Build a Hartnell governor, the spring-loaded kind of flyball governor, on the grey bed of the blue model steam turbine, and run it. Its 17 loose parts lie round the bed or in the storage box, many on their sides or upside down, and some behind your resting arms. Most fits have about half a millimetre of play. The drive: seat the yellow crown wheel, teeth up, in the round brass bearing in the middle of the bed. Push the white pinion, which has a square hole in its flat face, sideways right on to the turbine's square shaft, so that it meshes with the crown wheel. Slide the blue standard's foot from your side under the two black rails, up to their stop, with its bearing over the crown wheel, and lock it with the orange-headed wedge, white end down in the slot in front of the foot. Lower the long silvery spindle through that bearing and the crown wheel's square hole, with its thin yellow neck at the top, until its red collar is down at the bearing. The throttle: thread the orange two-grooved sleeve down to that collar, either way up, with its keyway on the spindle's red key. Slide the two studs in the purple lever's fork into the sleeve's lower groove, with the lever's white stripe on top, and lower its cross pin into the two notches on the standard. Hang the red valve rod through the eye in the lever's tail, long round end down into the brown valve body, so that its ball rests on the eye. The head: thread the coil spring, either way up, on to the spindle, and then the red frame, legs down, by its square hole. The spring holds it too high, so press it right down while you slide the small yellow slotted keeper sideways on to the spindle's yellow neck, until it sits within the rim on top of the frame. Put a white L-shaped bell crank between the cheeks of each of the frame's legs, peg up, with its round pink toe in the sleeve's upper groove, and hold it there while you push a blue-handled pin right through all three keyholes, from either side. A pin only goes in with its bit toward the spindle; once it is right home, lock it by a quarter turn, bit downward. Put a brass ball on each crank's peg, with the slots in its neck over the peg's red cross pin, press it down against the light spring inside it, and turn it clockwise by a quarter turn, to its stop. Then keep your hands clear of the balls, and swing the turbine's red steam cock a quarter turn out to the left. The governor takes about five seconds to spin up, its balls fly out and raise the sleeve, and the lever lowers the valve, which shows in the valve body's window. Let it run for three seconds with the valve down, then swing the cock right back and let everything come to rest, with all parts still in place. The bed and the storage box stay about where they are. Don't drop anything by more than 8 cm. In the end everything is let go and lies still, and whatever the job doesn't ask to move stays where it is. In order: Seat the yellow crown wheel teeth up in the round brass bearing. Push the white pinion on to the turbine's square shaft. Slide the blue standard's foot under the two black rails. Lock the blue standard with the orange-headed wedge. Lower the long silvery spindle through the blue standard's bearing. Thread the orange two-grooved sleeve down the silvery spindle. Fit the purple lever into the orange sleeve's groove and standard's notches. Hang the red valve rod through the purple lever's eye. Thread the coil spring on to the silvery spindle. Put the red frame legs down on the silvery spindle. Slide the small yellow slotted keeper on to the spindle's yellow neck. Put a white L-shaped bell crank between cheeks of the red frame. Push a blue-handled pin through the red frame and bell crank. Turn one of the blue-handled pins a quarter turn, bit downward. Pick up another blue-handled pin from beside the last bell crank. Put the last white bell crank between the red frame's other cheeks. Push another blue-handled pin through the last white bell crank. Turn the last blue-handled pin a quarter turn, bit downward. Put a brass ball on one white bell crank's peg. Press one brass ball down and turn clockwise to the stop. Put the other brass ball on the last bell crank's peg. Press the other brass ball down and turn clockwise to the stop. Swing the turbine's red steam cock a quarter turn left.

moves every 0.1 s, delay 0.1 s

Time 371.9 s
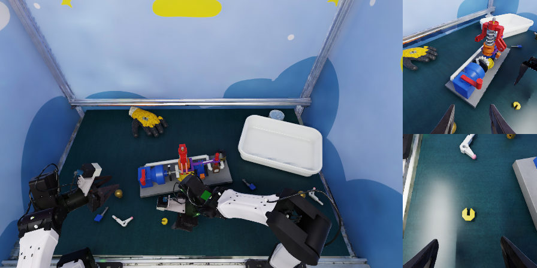C550 R475707325436577500500500600073 L429672342565539565571500430042

R495504499
R496502498
R498501498
R498501498
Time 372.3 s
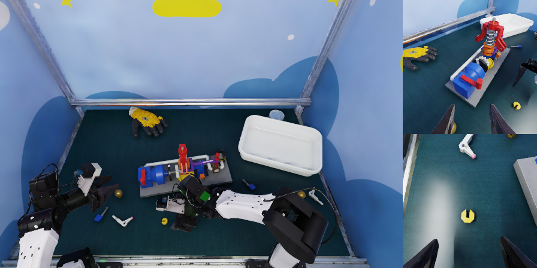C550 R474708326435576500500499600073 L429672342565539565571500430042

R498501497
R498501497
R499501498
hold
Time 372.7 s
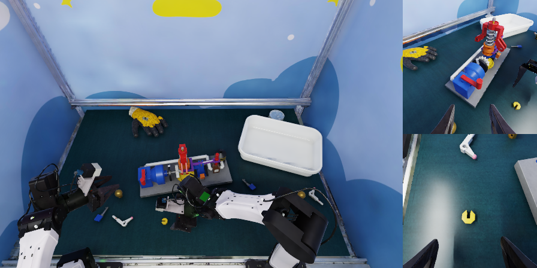C550 R474709325435576500499499600073 L429672342565539565571500430042

hold
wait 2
R493506499500503500470
R488511499500505500470
R488511499500505500483
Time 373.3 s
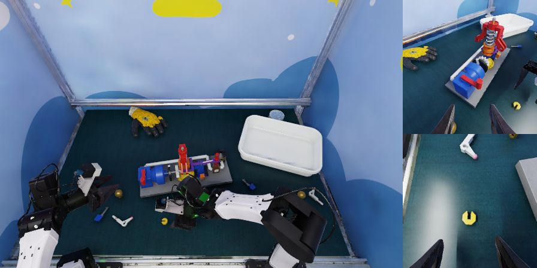C550 R473710325436576500500500600053 L429672342565539565571500430042

R490510502500505501500
R491507505501504501500
R490507505501503501500
R491507503
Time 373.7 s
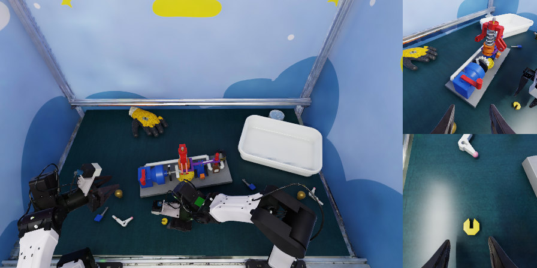C550 R470714324436577502503500600045 L429672342565539565571500430042

R490504504
R490501505
R489501505502501502500
R488500505502501503500
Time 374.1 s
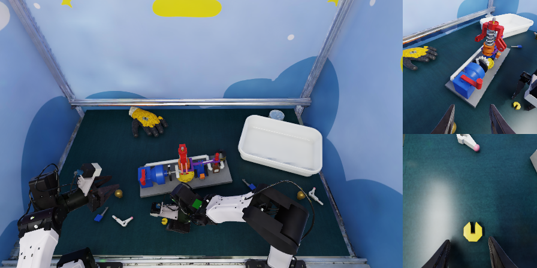C550 R469718324437578501503501600045 L429672342565539565571500430042

R489498505502501503500
R492498504
R495498504
R496498503
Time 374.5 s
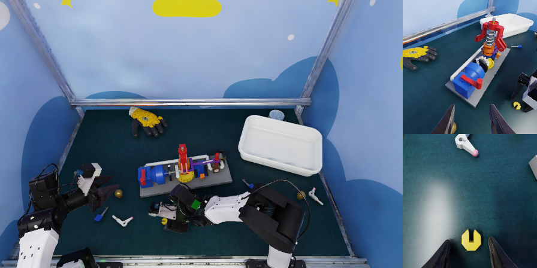C550 R467718324435576503504500600045 L429672342565539565571500430042

R497498503
R497498503
R497498502
R498498502
hold
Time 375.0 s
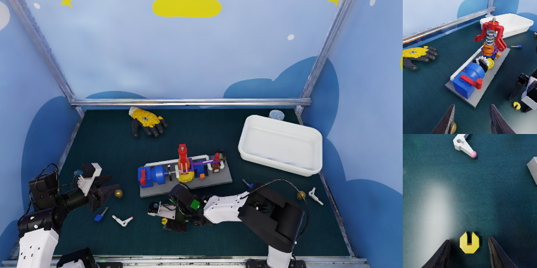C550 R466718325435576503504499600045 L429672342565539565571500430042

hold
hold
hold
hold
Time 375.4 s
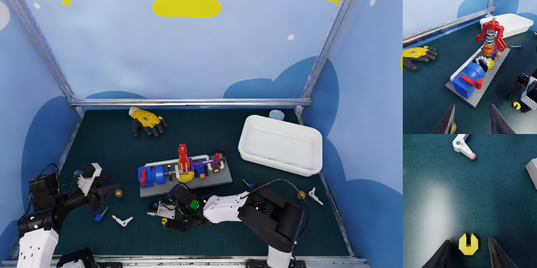C550 R466717325435576504504499600044 L429672342565539565571500430042

R501500500499500500460
R500500500500500500460
R500499500500500500476
R500499500500500500479
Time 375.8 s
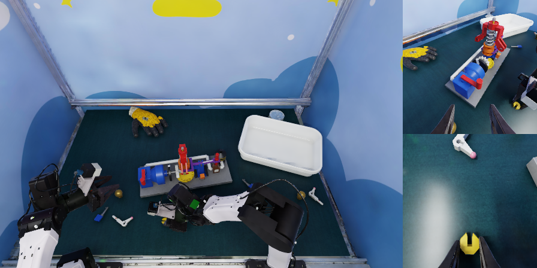C550 R466718325436576503504499600022 L429672342565539565571500430042

R500499500500500500479
R500499500500500500479
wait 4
R499479505500501500490
R499459509500503500490
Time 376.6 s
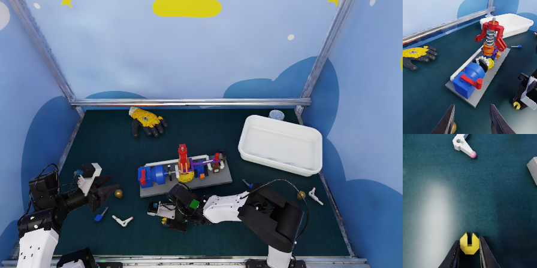C550 R466718325436577503504500600022 L429672342565539565571500430042

R501441517500506501490
R505433521501509501490
R514439526499512498490
R521449527498514495490
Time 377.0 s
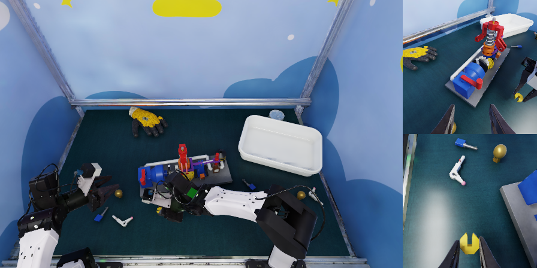C550 R463699330433574508509498600022 L429672342565539565571500430042

R527455529497517494490
R530456530497518494490
R533455531497520496490
R535454531498521496490
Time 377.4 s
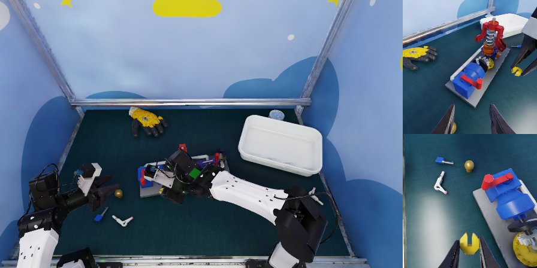C550 R468683341437576517525499597022 L429672342565539565571500430042

R539457531498522497490
R542458531498523497490
R538468527498521497490
R533477521499518498490
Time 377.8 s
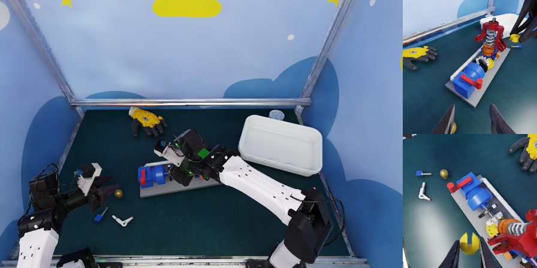C550 R477668352443576530545499589022 L429672342565539565571500430042

R528484516499515498490
R526485516499514498490
R522486520501513499490
R517490523501512500490
